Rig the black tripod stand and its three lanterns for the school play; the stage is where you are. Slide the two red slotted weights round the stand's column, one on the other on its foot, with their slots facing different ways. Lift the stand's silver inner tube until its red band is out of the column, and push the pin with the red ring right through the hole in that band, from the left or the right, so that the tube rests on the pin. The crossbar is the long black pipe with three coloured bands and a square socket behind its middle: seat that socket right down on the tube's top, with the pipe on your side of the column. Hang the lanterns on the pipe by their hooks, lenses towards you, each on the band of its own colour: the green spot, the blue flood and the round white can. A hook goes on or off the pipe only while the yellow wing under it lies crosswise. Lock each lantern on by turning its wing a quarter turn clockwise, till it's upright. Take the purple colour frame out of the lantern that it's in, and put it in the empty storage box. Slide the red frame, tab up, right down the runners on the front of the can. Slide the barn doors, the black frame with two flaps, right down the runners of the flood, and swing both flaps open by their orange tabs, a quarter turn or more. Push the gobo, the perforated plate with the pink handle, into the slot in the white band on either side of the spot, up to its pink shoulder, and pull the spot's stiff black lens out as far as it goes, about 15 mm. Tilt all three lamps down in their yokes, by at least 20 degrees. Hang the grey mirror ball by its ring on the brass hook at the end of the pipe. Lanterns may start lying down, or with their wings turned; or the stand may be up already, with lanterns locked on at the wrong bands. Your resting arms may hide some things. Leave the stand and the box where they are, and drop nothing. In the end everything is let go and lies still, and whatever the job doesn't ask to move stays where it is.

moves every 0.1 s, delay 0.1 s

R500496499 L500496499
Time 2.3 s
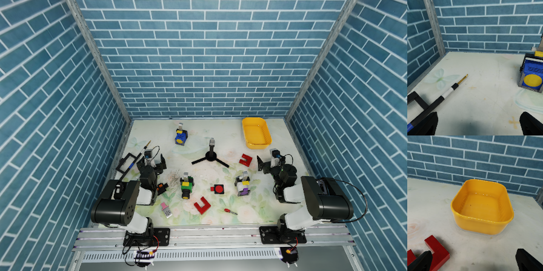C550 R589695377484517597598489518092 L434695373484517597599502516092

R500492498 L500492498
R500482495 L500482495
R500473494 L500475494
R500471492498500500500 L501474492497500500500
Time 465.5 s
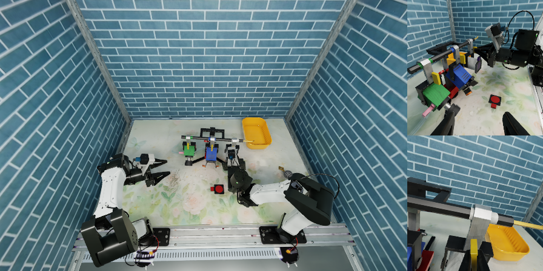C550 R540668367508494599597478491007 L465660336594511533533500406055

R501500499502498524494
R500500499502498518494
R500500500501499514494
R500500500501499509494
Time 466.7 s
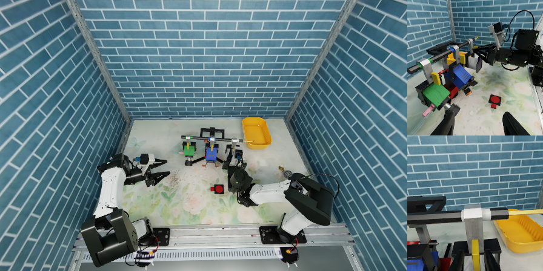C550 R540669368508493599600504492023 L465660336594511533533500406055

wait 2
R502500492
R503499484
R503500475
R503500467
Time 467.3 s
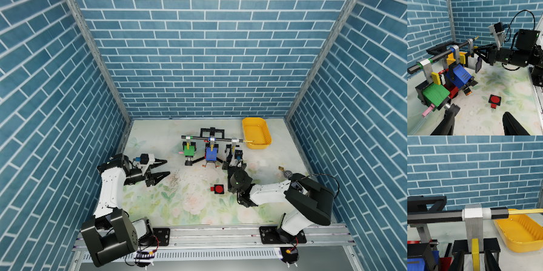C550 R539669366508494599600504492023 L465660336594511533533500406055

R504499470
R506498476
R508497485
R508497491
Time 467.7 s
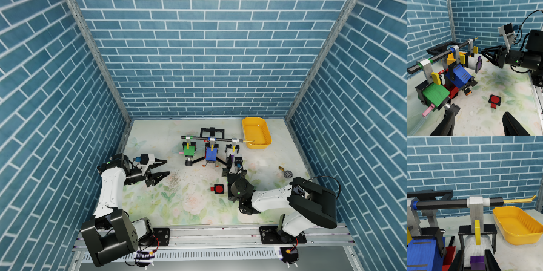C550 R538669358507494600600504493023 L465660336594511533533500406055

R507498494
R506498495
R505499495
R505499495
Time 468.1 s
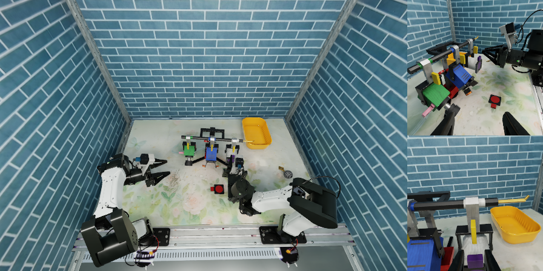C550 R539669358509493599600505491023 L465660336594511533533500406055

R504499495
R504499495
R504499495
R504499495
R504499495
R503499496
R502499498
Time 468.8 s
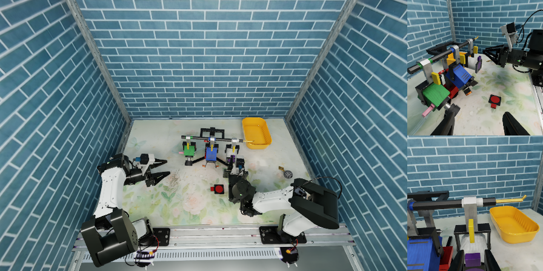C550 R540669357509493599600504491023 L465660336594511533533500406055

hold
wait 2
R500503498498500499500
R499506496496500499500
R497511494494499498509
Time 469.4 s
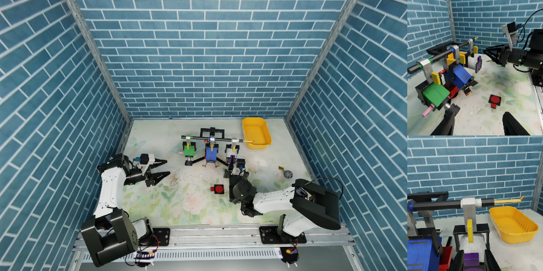C550 R540668356509493599600504491023 L465660336594511533533500406055

R496516494492499498509
R496520494491499498510
R496521494491500498506
R496519494491500499507
